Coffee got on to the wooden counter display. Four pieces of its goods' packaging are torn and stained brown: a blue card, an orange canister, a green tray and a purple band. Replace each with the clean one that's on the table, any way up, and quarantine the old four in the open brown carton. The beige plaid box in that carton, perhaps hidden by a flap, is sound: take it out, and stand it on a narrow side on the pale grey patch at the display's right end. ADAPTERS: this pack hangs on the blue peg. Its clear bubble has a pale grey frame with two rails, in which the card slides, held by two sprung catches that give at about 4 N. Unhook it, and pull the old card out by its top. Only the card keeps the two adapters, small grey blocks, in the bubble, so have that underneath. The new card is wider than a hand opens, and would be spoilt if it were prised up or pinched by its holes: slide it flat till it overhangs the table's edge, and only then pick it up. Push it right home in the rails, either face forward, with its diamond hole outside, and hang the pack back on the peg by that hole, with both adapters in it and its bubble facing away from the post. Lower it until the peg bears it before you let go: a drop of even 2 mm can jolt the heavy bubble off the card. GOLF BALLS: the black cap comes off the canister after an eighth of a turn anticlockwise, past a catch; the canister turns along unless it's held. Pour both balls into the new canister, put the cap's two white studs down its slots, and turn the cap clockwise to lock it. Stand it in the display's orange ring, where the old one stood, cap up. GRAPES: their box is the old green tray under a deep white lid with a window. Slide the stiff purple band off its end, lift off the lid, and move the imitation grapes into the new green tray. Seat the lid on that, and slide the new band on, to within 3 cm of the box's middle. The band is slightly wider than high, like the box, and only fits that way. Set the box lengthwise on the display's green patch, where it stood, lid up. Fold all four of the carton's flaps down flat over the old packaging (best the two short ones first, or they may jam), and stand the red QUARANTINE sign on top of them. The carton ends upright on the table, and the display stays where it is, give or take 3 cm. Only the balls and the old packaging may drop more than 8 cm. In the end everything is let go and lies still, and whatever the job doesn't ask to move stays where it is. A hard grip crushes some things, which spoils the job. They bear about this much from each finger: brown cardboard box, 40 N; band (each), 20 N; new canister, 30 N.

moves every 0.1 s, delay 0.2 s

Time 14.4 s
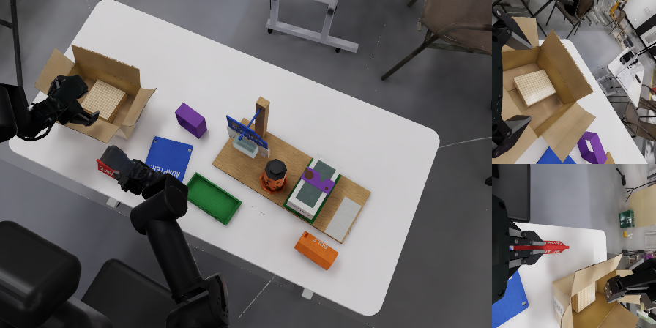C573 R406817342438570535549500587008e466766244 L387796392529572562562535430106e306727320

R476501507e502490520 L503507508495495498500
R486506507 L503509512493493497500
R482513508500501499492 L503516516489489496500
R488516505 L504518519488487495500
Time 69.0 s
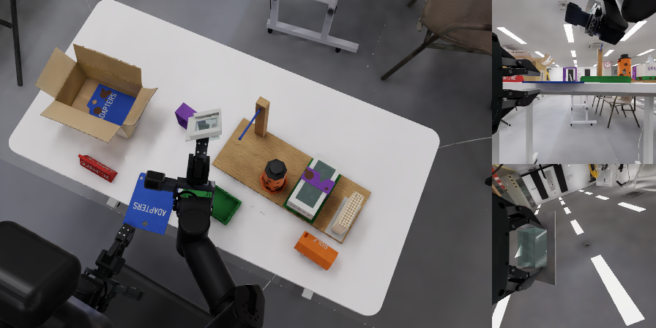C573 R472757350518431570505430429068e486761237 L413835307542500591500600500025e338773262

L502500507
L503499508
L503500508
L503500508
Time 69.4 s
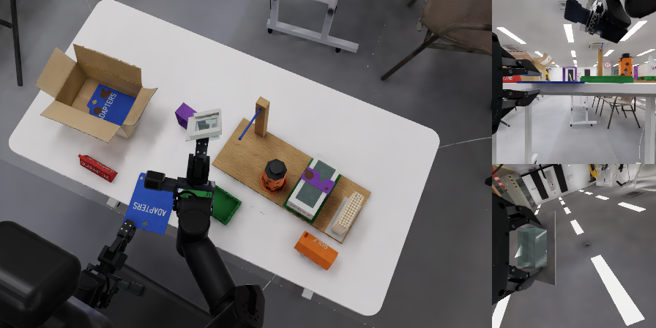C573 R472757350518431570505430429068e486761237 L414835310543500591500600500025e339773263

L503500507
L502500505
L500500502
hold
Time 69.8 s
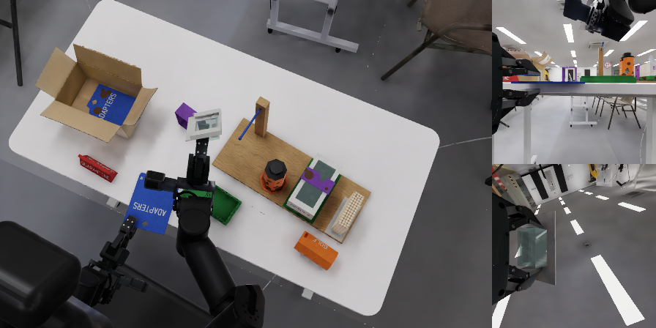C573 R472757350518431570505430429068e486761237 L415835312543500591500600500025e340773265

hold
L500500501500500500475
L500500501500500500475
L500500500500500500485
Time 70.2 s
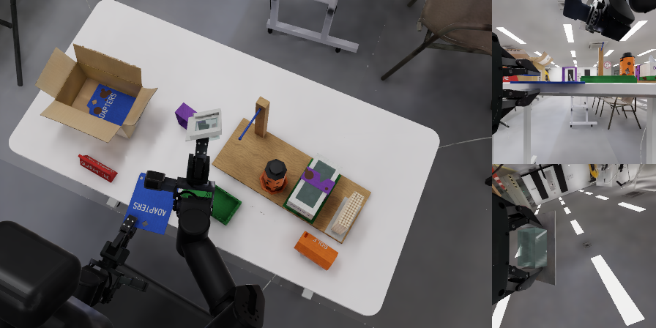C573 R472757350518431570505430429068e486761237 L415835312543500591500600500020e340773265

hold
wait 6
L499486501
L498472502499501499496
L492467506492503495496
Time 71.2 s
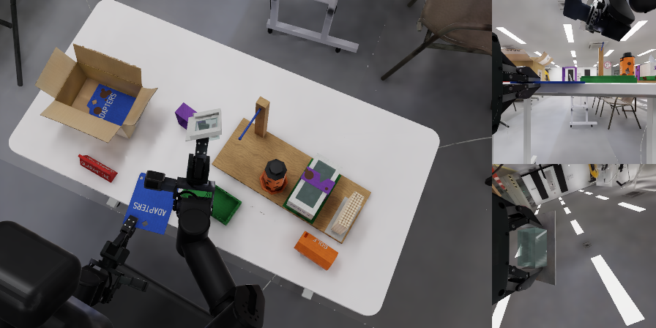C573 R472757350518431570505430429068e486761237 L415833313542500591499600500004e336772266

L485469511486505492496
L481470515486505491496
L481471515486505491496
L481471517486506491496
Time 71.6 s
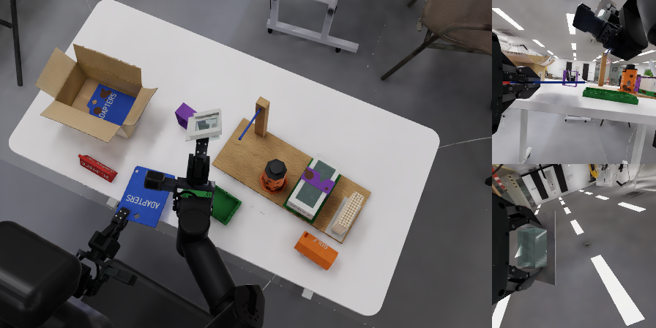C573 R472757350518431570505430429068e486761237 L411822316547510588507599485004e323767273

L480471517486507491496
L480470518488508490496
L480470518489509490496
L481470519490510490496
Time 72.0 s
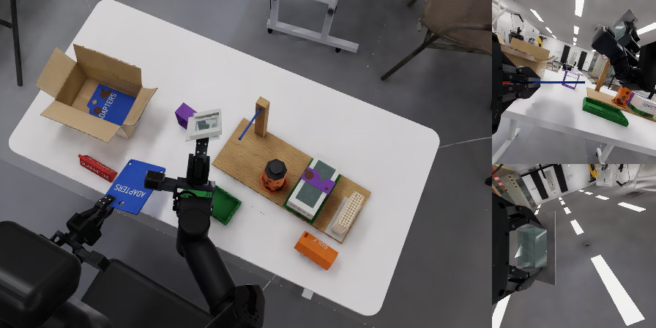C573 R472757350518431570505430429068e486761237 L404811322557522579517591462004e305753284

L484469519491510489496
L491470520493511489496
L498470521494512489496
L507471522496513489496
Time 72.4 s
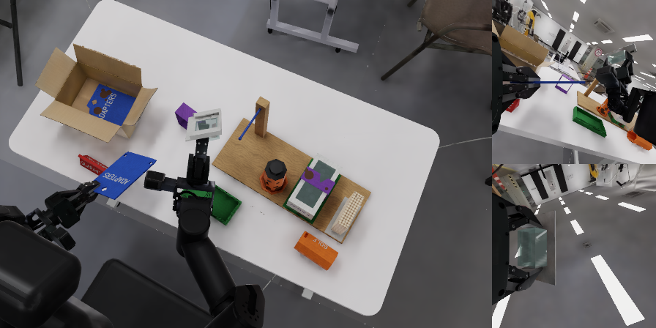C573 R472757350518431570505430429068e486761237 L397798330574523564526578443004e293732299

L514471522498514489496
L518472522499514489496
L520472523501513489496
L521472522502513489496
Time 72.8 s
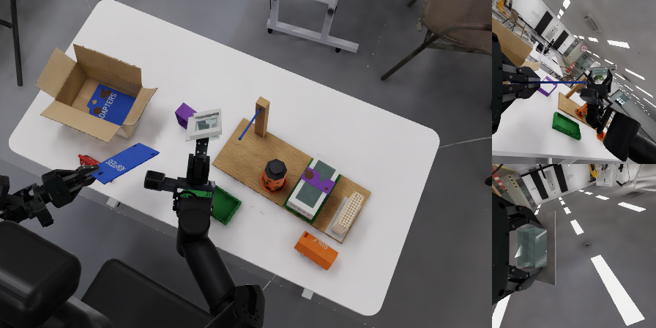C573 R472757350518431570505430429068e486761237 L402788336587515548525570433004e293723306

L521472521503514489496
L520472522505514489496
L520473522506514489496e519533501
L520473521507514489496e525535504
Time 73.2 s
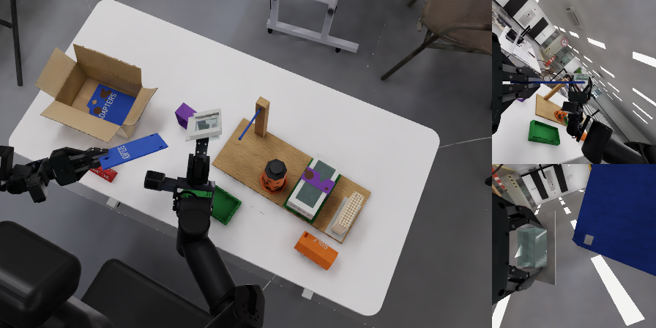C573 R472757350518431570505430429068e486761237 L410777343596500528521567429004e297729308

L519473522507513489496
L517482517505507493496
L514491511503502497496
L510496503
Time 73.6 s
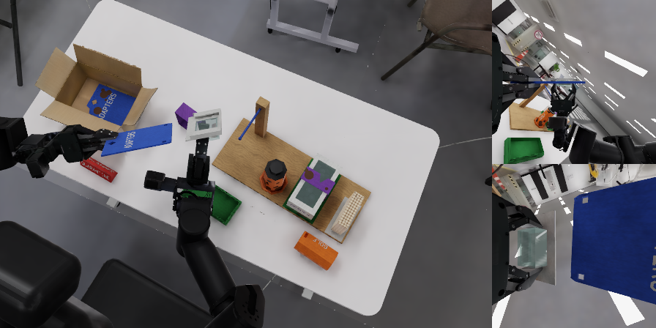C573 R472757350518431570505430429068e486761237 L418767349599485507516570430004e306741310

L508496503501501498496
L507497502
L508498502501502499496
L507498502
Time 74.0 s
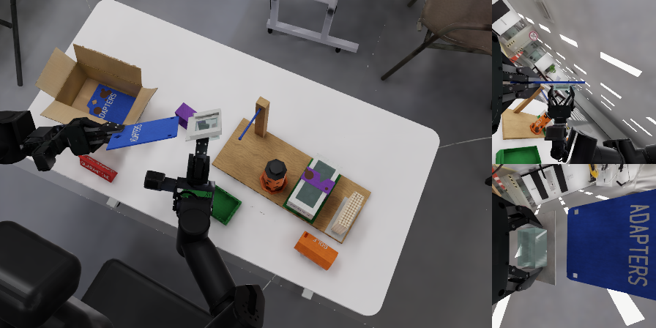C573 R472757350518431570505430429068e486761237 L422765352598482505517571431004e310744312

L507498502
L504500501
hold
hold
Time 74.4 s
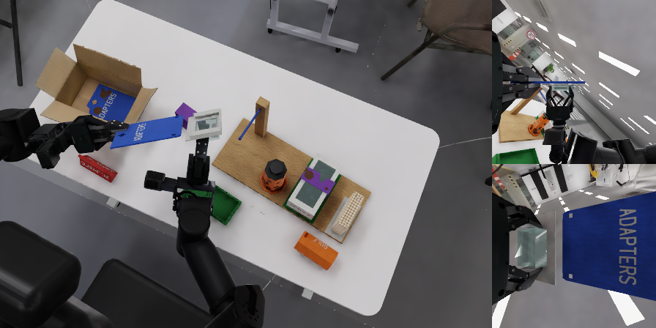C573 R472757350518431570505430429068e486761237 L424764352598481503516571432004e313745313

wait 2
L506499501500502500496
L511497502501503500496
L510497501
L507499499
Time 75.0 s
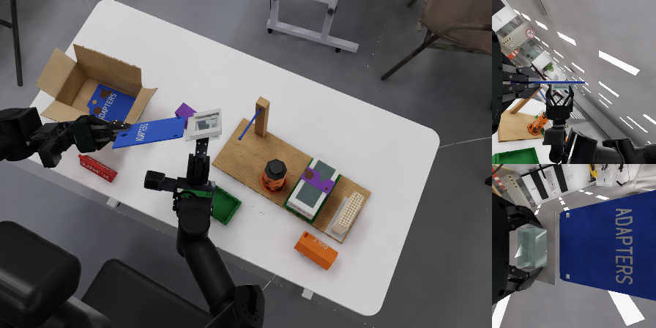C573 R472757350518431570505430429068e486761237 L426764352598482501514571431004e314746313

L507502498
L507501499
L508500500
L509500501
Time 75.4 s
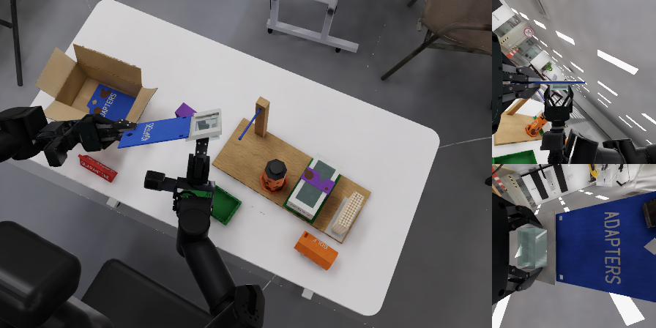C573 R472757350518431570505430429068e486761237 L429764352598481501514572432004e316747314

L511500500
L513500500500499499496
L516500501500499498496
L518500501500499498496
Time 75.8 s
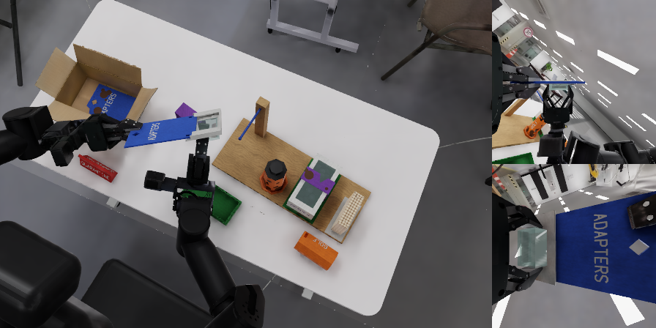C573 R472757350518431570505430429068e486761237 L433764353598481501515572432004e319749314

L519499502
L516498502
L512498502
L510498501
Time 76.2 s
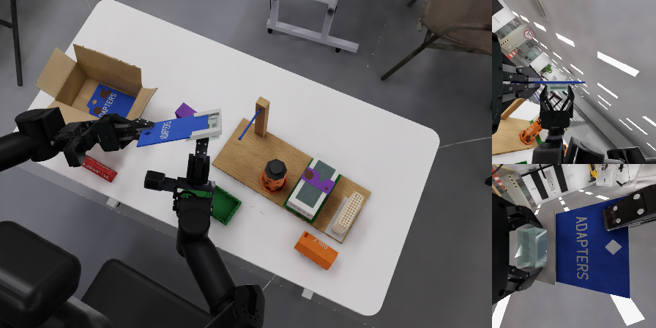C573 R472757350518431570505430429068e486761237 L440764353598479502517571432004e324752314

L509498501
L509499501
L507499501
L507499501
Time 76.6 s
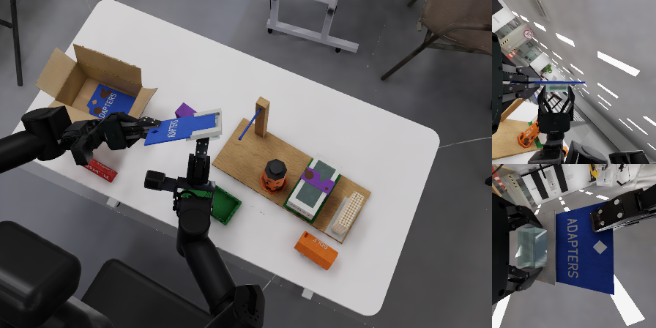C573 R472757350518431570505430429068e486761237 L444763354598479502517571432004e327753315

L508499501
L507499500
L503499500
R498500499
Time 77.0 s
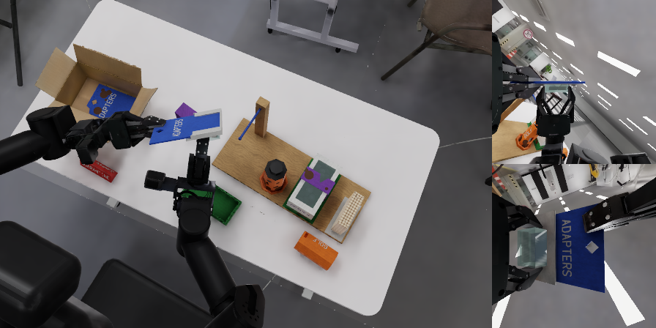C573 R472757350518431570504430429068e486761237 L447763354598479502517571432004e329754316

R498501499
R498501499
R498500499
R498500499
R498500499
R498500499
R498500500 L500500500500500500540
R498500500 L500500500500500500540
L500500500500500500540
L500500500500500500540
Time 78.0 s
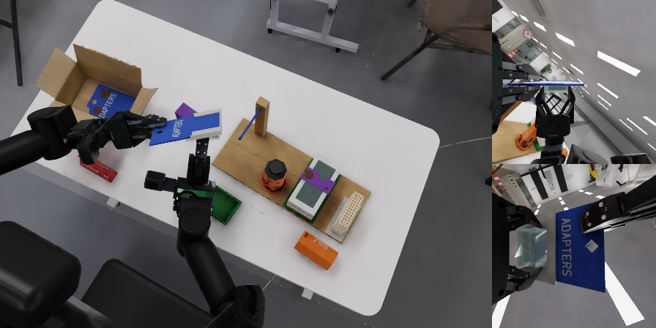C573 R472757350518431570505430429068e486761237 L447763354598479502517571432032e329754316

L486503500500500500532
L473506499500500500518
R503509499499500509490 L467514499497498501506
R506519497497499517490 L468520497493498502500
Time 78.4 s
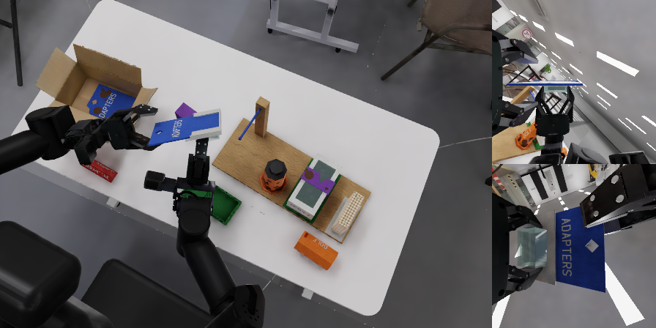C573 R472757350518430570505430429068e486762237 L444763354598478501517571432072e328753315

R503515497497499511490 L481514496495499502500
R504514497498500511490 L493518495491498503500
R506518497498499517490 L498525492484497503500
R506524496497498519490 L498533487482497504500
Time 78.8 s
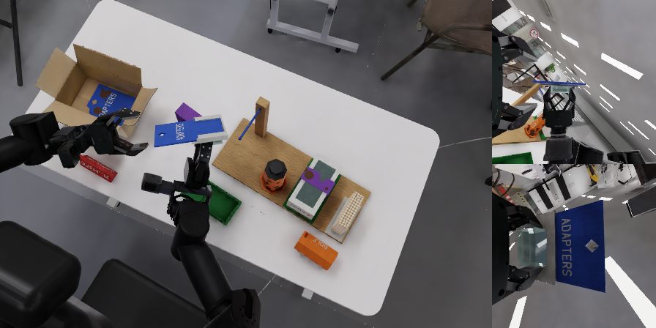C573 R474763349530437572520430431068e483764235 L435769354598481507518565426075e321752312

R507525496496499518490 L499532487482497504500
R507524496496499518490 L499530488482497504500
R506523496496499519490 L500530488482497504500
R506523496497499520490 L500531488482496504500e496507485
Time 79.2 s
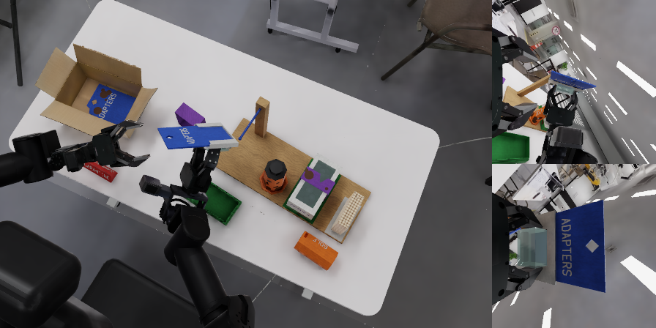C573 R476772348542449575538434435068e480766232 L434780350598488515519547414075e319754308

R506522496497498520490 L500531487482496504500e497507484
R506523496496498519490 L499529488481496503500
R507522495497499518490 L499529489482497503500
R507523495497499518490 L500530487482497504500
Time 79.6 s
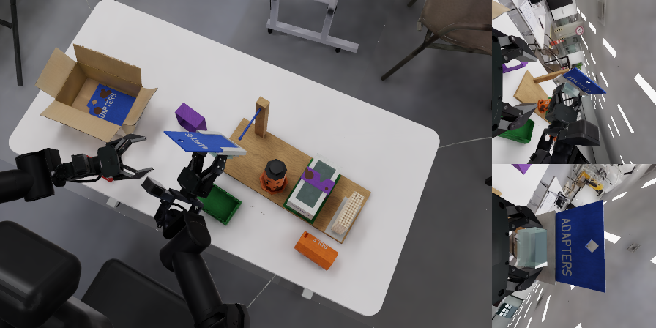C573 R478781347553468579557445439068e478767229 L434792347597499523523523405075e317756303

R507523495496499519490 L501530488482497504500
R506523495497499519490 L500516491490498502500
R507522495497499519490 L500505496
R507524495496499519490
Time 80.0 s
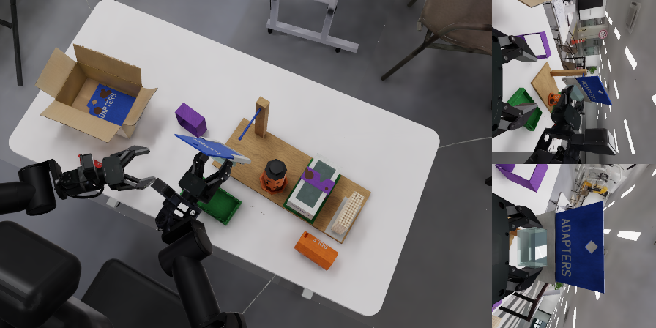C573 R480792345558490581573464443068e476769224 L434804342596511527527500404075e317757300

R507522495497499519490
R507522495497499518490
R508522495497499518490
R510520499497499517490
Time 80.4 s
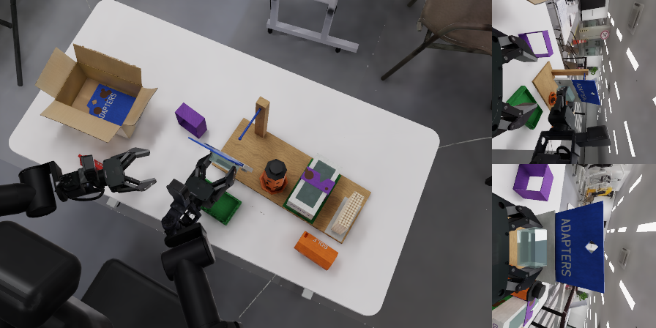C573 R483802344556511582582483446068e475769220 L434804342596511527527500404075e317758300

R511516503498499514490
R510510504499500510490
R509506505499500504490
R507502508
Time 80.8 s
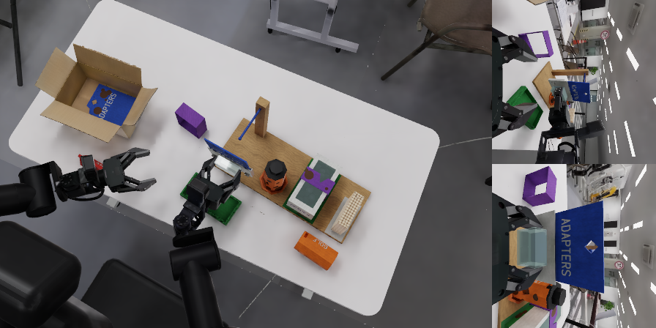C573 R485808344551524583585499448068e475769219 L434804342596511527527500404075e317758300

R506500509
R506499508
R506499507e507497509
R506499507e508496509
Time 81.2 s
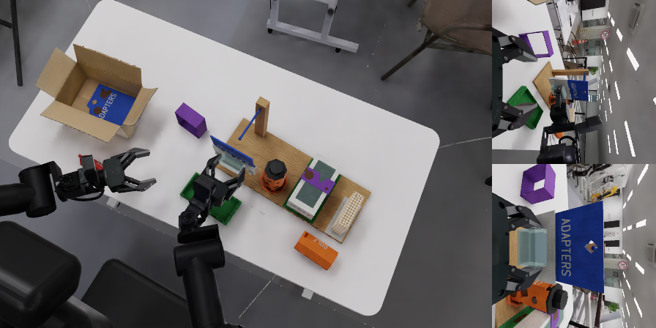C573 R488809346550526582585500448068e476769221 L434804342596511527527500404075e317758300

R506499507
R504500505
R502500502
hold
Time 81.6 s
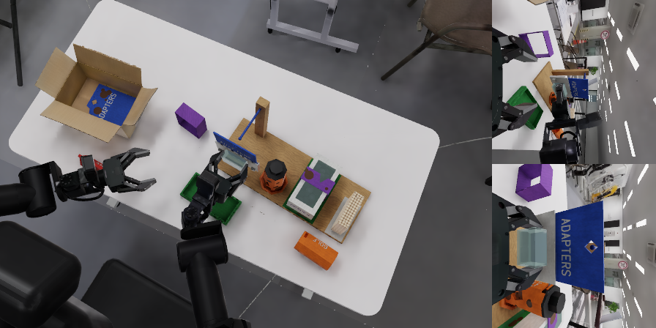C573 R489809349551526582585500448068e477768223 L434804342596511527527500404075e317758300

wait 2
R503500505
R506501508
R507500510
R508499510
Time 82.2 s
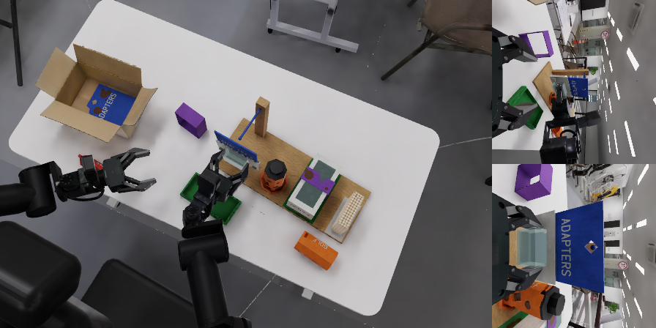C573 R490810350550526583585500448068e477768225 L434804342596511527527500404075e317758300

R507498510
R507498510
R508500512
R509500513e504495515
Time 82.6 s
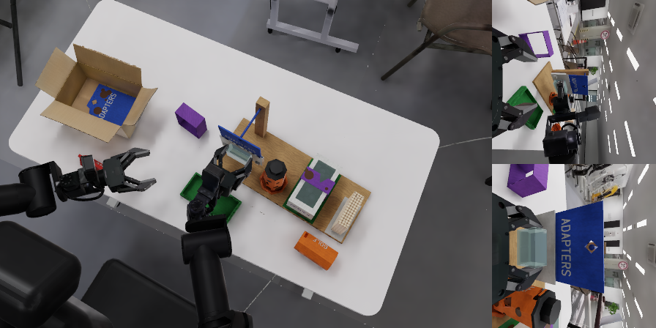C573 R493810354550526583585500448068e477768228 L434804342596511527527500404075e317758300

R506499508e506495511
R505498507
R506501506
R506501507
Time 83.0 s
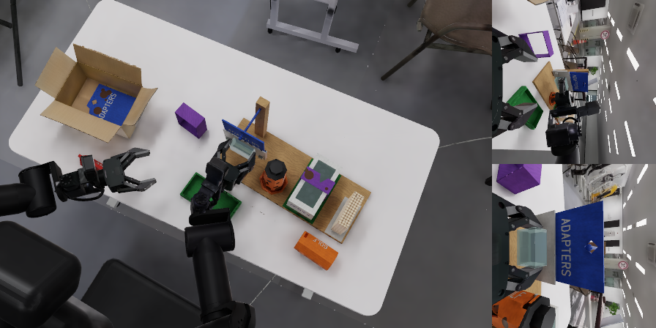C573 R495810358550526583585500448068e478766233 L434804342596511527527500404075e317758300

R504499507
R504500506
R504502506
R503503503e504496507
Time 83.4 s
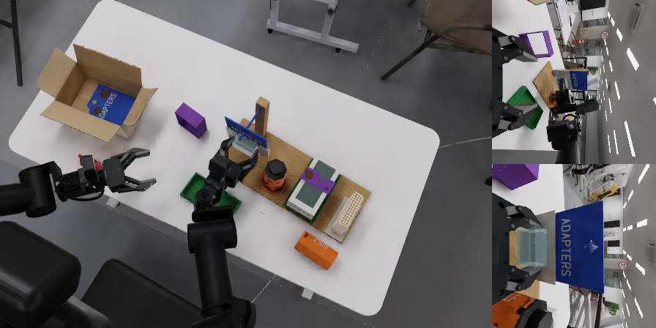C573 R497811360550526583585500448068e478766235 L434804342596511527527500404075e317758300

R502502501e505496505
hold
R502501500
R502501500
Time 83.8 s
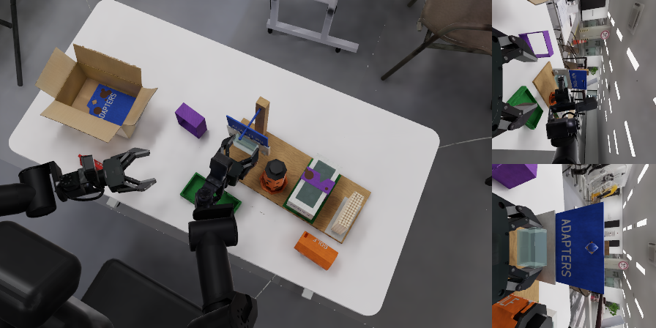C573 R497811361550526583585500448068e478765237 L434804342596511527527500404075e317758300

hold
hold
hold
R500501500
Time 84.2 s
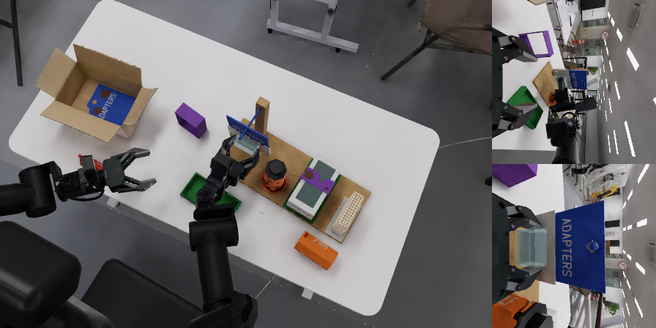C573 R498812361551525582585500448068e479765238 L434804342596511527527500404075e317758300

hold
hold
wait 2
R500500500500500501514
R500500499500500501514
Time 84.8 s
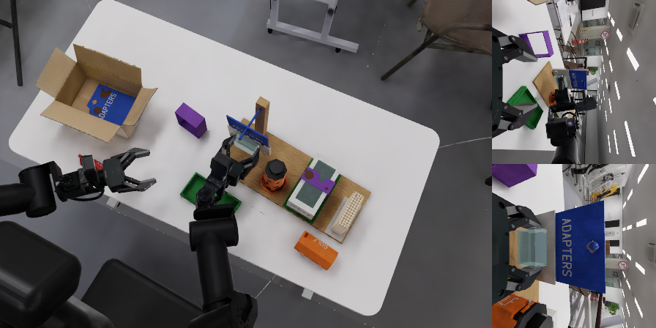C573 R498812361551525582585500448068e478765238 L434804342596511527527500404075e317758300

R500500499500500500512
hold
hold
hold
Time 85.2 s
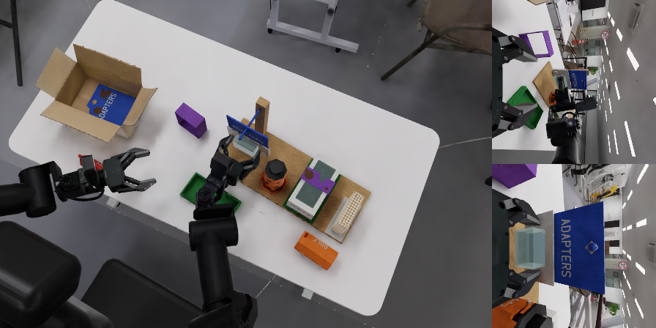C573 R497812361550525583585500448081e479765237 L434804342596511527527500404075e317758300

R496498491e509499493
R491495484e512500486
R486491477499497500500
R485489471498496501500
R496483465496491501500
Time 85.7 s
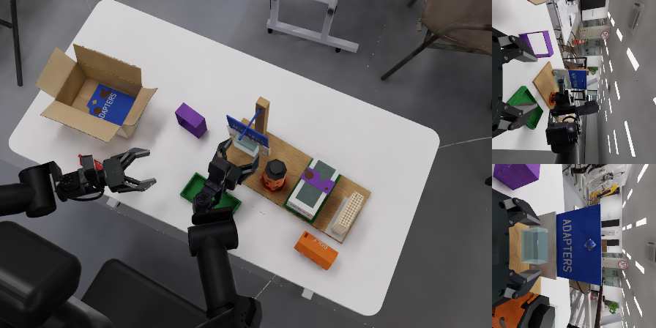C573 R496810357551526582585500448081e483764233 L434804342596511527527500404075e317758300

R504478463493485501500
R513474463493484500500
R513472466493484500500
R515477470493484500500
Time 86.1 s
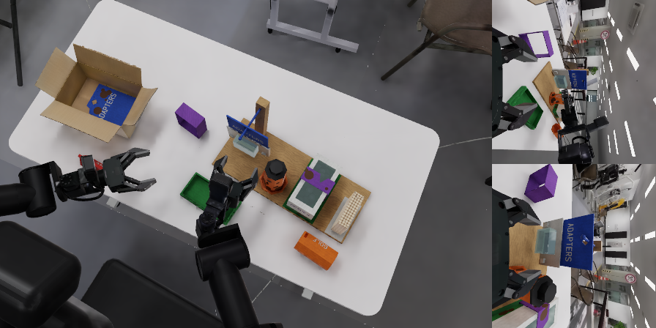C573 R494803343537533587592498462081e497758217 L434804342596511527527500404075e317758300

R519479475493484500500
R525484483493484500500
R528486491494484500500
R529490496494486500500e513477494
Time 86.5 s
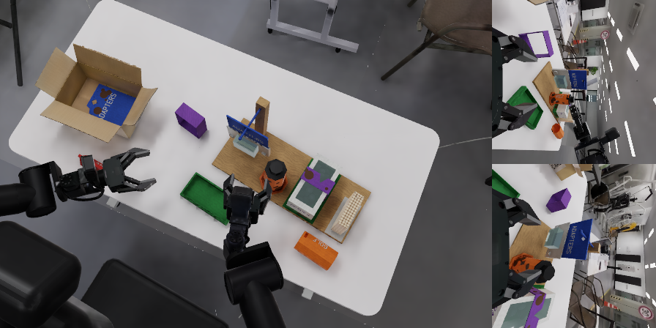C573 R500796331514544589599498486081e512742204 L434804342596511527527500404075e317758300

R529494499495489500500
R524495500496492500500
R515497501498496499500
R512496502499496499500
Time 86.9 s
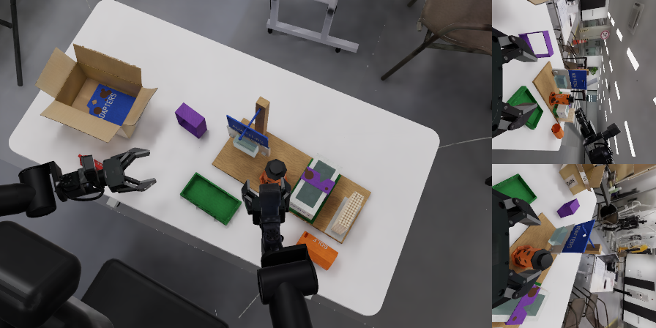C573 R509793328495552585600499507081e517732202 L434804342596511527527500404075e317758300

R510498500498495500500
R513498500498496500500
R511498501498496500500
R510499501498497500500
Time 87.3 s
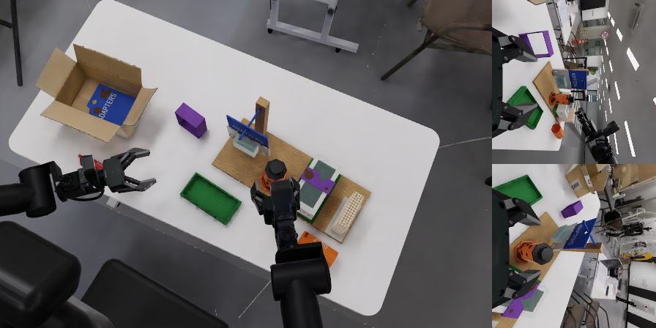C573 R513792328489554583599499514081e519730203 L434804342596511527527500404075e317758300

R509499501498497500500
R509499500498496500500
R507498501499497499500
R504499502
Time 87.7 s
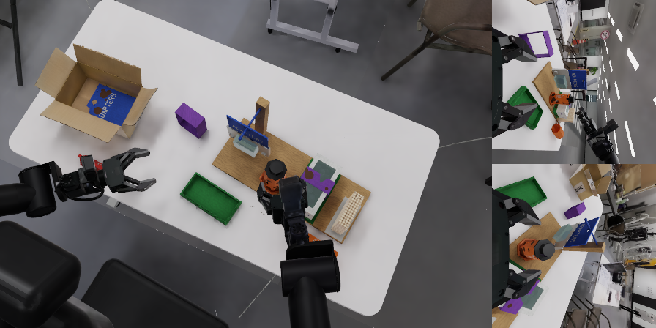C573 R517792328483557580598501520081e520729204 L434804342596511527527500404075e317758300

hold
hold
hold
hold
